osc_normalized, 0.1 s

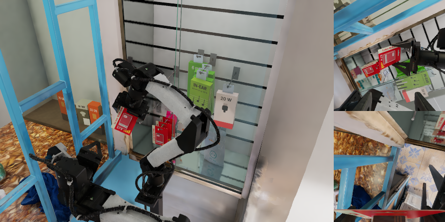R 137 -223 290, 44 -23 -86, -89 -22 -40, 79. L 126 9 295, 28 -96 2, -43 -10 90, 53. Camera -343 515 847, 33 -78 -53, -92 -39 0

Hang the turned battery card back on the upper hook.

[-0.045, -0.087, 0.031, -0.095, 0.067, -0.065, -0.45, -0.002, -0.003, 0.006, -0.006, -0.006, -0.004, -0.15]
